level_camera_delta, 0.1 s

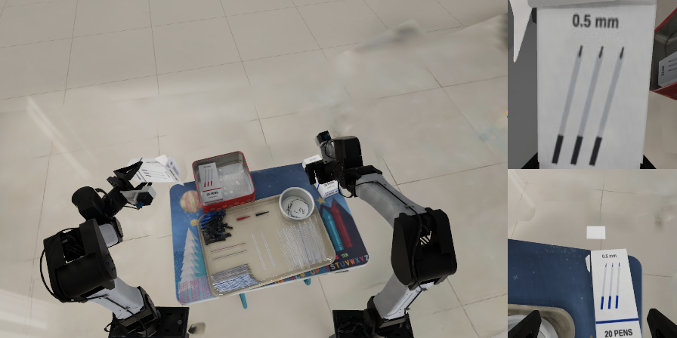R 213 836 574, -23 73 65, 94 -1 35, 93. L -329 780 512, 54 3 84, 31 92 -23, 62. Camera 966, 0 83 56, 100 0 0

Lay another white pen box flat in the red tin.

R519505499500494501501 L504500497501502500459
